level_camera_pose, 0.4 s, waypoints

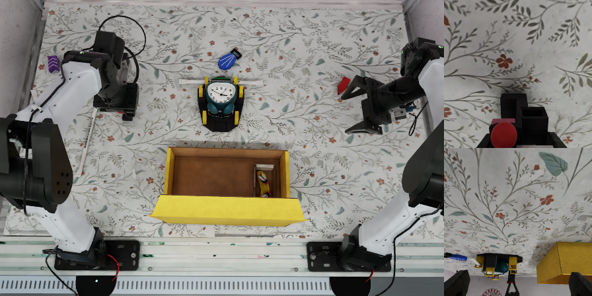R 321 766 344, -52 86 0, -1 0 -100, 91. L -248 813 383, 1 99 12, 100 -1 -5, 40. Camera 867, 1 95 31, 100 -1 0
R580691336448586500499500400091 L438703346501599512600499495040

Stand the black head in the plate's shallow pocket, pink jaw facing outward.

L438703347501599517600500499029
